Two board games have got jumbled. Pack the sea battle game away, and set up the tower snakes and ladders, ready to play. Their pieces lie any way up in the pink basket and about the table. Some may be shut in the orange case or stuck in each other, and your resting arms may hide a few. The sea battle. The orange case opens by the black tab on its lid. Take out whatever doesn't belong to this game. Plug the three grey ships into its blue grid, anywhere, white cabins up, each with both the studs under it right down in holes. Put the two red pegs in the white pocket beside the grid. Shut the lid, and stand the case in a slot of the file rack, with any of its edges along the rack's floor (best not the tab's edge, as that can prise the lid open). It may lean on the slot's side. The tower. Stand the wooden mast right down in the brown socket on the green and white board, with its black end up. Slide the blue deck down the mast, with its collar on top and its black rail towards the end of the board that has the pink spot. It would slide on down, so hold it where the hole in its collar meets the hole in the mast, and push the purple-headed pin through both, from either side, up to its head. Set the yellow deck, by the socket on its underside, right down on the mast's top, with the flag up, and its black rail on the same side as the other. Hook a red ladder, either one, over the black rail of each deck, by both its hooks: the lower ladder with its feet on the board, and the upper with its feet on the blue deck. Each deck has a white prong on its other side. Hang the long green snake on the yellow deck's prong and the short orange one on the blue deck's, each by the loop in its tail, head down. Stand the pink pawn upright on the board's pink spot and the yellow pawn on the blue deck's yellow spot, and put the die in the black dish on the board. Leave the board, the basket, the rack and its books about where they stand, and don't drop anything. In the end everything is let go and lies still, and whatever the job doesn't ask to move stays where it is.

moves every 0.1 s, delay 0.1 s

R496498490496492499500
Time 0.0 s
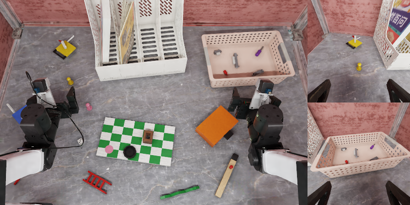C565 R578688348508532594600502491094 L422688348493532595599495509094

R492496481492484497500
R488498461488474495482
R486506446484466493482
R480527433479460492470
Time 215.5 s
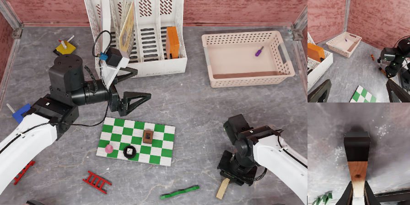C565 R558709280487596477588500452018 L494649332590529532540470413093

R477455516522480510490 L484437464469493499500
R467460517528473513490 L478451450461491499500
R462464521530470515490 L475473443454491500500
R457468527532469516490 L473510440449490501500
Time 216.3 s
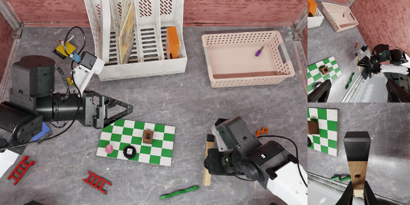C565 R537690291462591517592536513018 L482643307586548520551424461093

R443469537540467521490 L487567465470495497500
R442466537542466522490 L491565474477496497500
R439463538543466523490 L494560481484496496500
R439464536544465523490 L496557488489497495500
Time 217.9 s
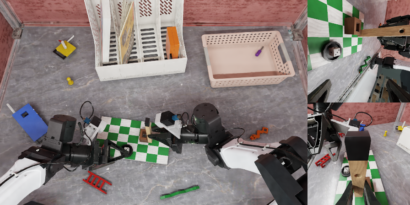C565 R497690312406531512515507599018 L477692293585552506552415500093

R494482507511499506490 L500498498
R495482507510499506490 L500499499
R495482508510499506490
R495482507510499506490 L499502499
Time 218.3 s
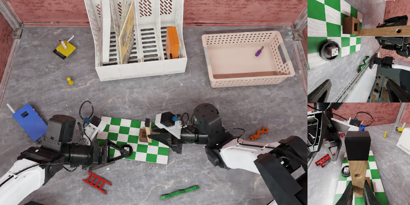C565 R497690312406531512514506599018 L477692293586552506552414500093

R495482507509499505490
R495483506508500505490
R496485505507500504490
R497487505505500503490
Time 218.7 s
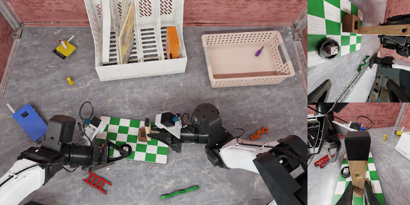C565 R496688313405527513514502599018 L476692293585552505552415501093

R498491504503500502490
R499497501
R502507496496500498490
R504511495494500497490
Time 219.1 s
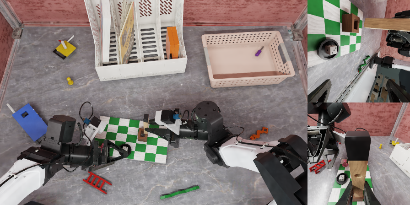C565 R495683315404522515514494599018 L476692293585552505552415501093

R504511495495500497490
R503510495495500497490
R503509495496500498490
R502506496497500498490
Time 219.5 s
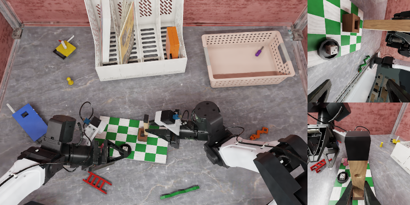C565 R495685314404524514514497599018 L476692293585552505552415501093

R501503498
hold
hold
hold
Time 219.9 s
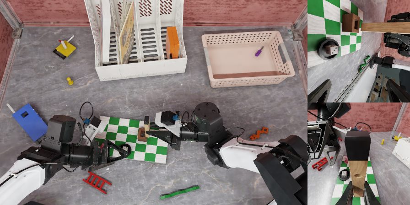C565 R496686313404526514514499599018 L476692293585552505552415501093

R495498502
R491498504
R488498507
R484498509
R487500509
R491504507
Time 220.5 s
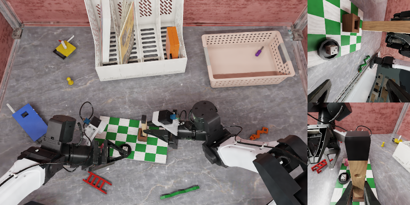C565 R493684314404524513512497599018 L476692293585552505552415501093

R495506506
R496505506
R496505505
R496505505
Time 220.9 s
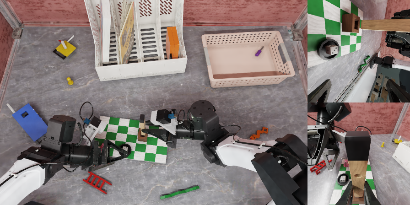C565 R492684315404524513513497599018 L476692293585552505552415501093

R497504504
R498502503
R499500502
hold
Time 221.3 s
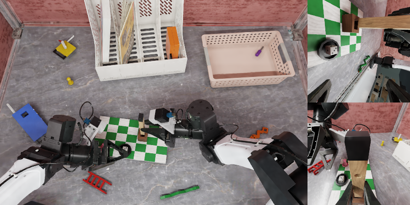C565 R492685316404525514514498599018 L476692293585552505552415501093

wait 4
R499501499
R499503498
R499502498
hold
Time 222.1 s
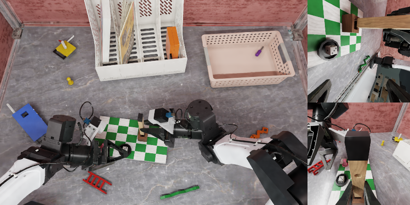C565 R491687315404526514514499599018 L476692293585552505552415501093

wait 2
R501501500500500500490
R501504500499500500490
R501507499
R501508499498500499490
R501506499
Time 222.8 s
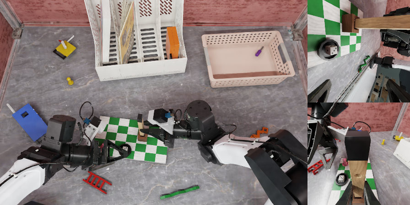C565 R491688315404526514514500599018 L476692293585552505552415501093

R501504499
R501504499
R501504499
R501504499
R501504499
R501504499
R501504499
R501504499
R501504499
R501504499
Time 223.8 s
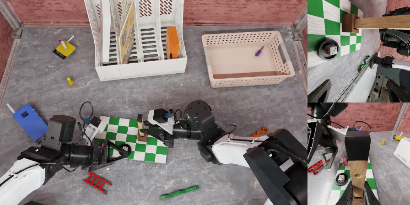C565 R491688315404526513514500599018 L476692293585552505552415501093

R501504499
R501503499
R501497500
R500491501500500500490
R500492500501500501490
R501493499502500501490
R501492499
R501492499
R501493499
R501493499
R501493499
R501493499
R500492500
R500491501
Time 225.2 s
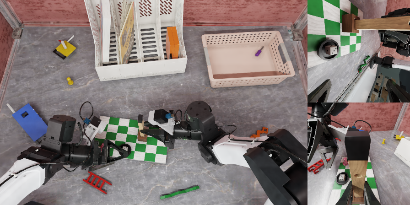C565 R491688315404526513514500599018 L476692293585552505552415501093

R500493501
R500496501
hold
hold
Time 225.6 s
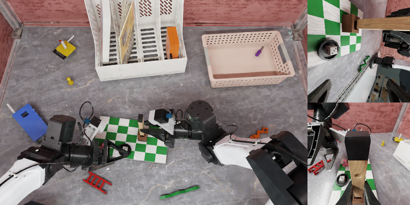C565 R491686315404525514514499599018 L476692293585552505552415501093

hold
R500502501
R499505501499500500490
R499508500498500499490
R499510500
R500510501
R500510501
R500509501
R499509500
R499509500
R500507501
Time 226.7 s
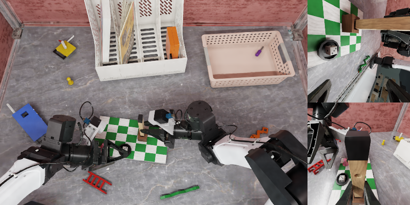C565 R491688315404526513514500599018 L476692293585552505552415501093

R500502501
hold
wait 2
R500506500
R500512500500499501490
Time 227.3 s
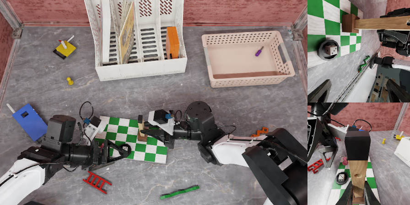C565 R491689315404526513514500599018 L476692293585552505552415501093

R500517500
R501519500500499501490
R500513499
R500507499
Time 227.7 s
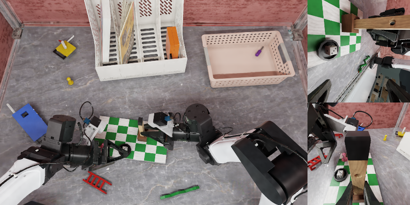C565 R491695315404526512513500599018 L476692293585552505552415501093

R500502498
R500502499
R500502500
R500502500
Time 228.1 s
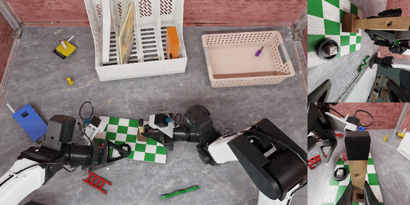C565 R491695315404525512512499599018 L476692293585552505552415501093

R501502500
R501502500
R500502500
R500502500
R500502500
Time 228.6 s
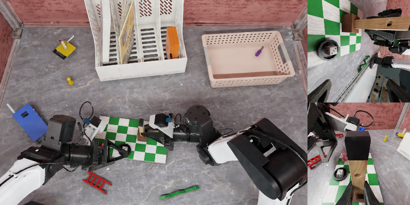C565 R491695315404524512512499599018 L476692293585552505552415501093

R501502501
R500502500
R500502500
R500502500
R502502500
R503502499
R505502498
R505502497
R506501496
R507501496
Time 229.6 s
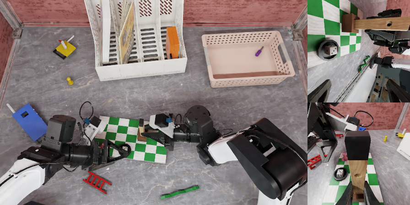C565 R491695315404524512512499599018 L476692293585552505552415501093

R508501495
R509501495
R509501495
R509501496497499499490
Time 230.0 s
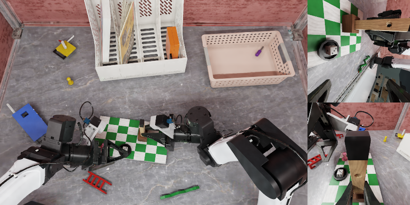C565 R492695315404524512512498599018 L476692293585552505552415501093

R508502496497499499490
R508502496497499499490
R508501496497499499490
R508501496497499498490
R507502496497499498490
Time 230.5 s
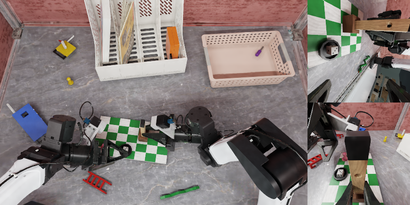C565 R493695315404524512512499599018 L476692293585552505552415501093

R504502497
R501501497
R500501498
R500501498
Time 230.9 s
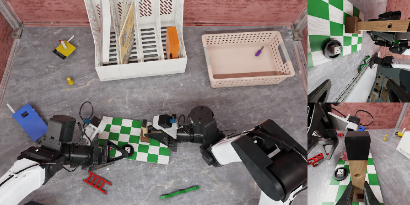C565 R494695314404525512512500599018 L476692293585552505552415501093

R499501498
R499501498
R499501498
R499501498
R499501498
R499501498
R499501498
hold
R499501498500500500515
R500501499500500500515
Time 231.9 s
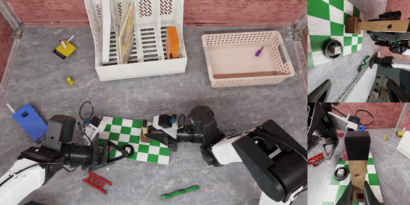C565 R494695314404525512512500599018 L476692293585552505552415501093

R500501499500500500513
R497493505503500502500
R496492505504500503500
R496492506504500503500
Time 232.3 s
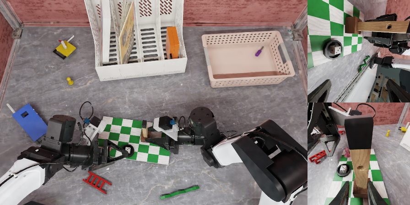C565 R495698313404528510511503599031 L476692293585552505552415501093

R497492506504501503500
R497492506504501503500
R497494505503501502500
R498497504
R500500502
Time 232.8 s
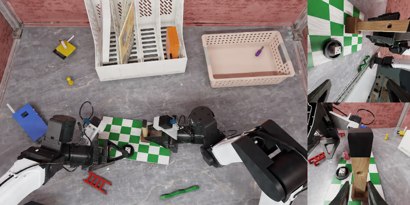C565 R494695314404525511511501599031 L476692293585552505552415501093

R501501501
R501502501
R501502500
R501502500
R501502500
R501502500
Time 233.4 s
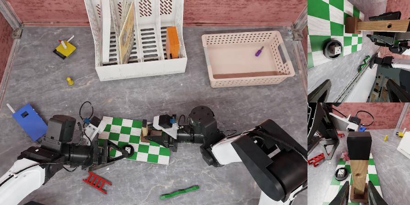C565 R494695314404525511512500599031 L476692293585552505552415501093

hold
hold
hold
R508495498 L490485503503494507500
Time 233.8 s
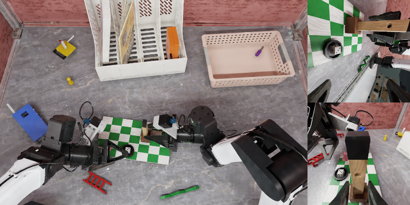C565 R494695314404525512512500599031 L476692293585552505552415501093

R515489496 L480471506505488514500
R520481495 L463463512510480523500
R523472496 L450469514511473529500
R515478496502497501500 L437494512508468534500
